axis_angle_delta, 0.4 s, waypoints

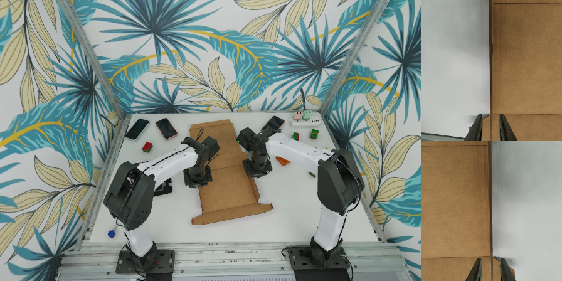R 292 -113 88, 1 -2 -100, 16 -99 2, 18. L 254 119 89, 0 2 -100, 17 -99 -2, 17. Camera -128 65 859, 62 0 -78, -2 -100 -2

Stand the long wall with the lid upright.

right position: 0.5 0.0 2.5; rotation: 0.95 0.29 -0.09 0.9; gripper: 1.8
left position: 0.4 -0.8 1.2; rotation: -0.05 -0.82 -0.57 3.4; gripper: 1.8
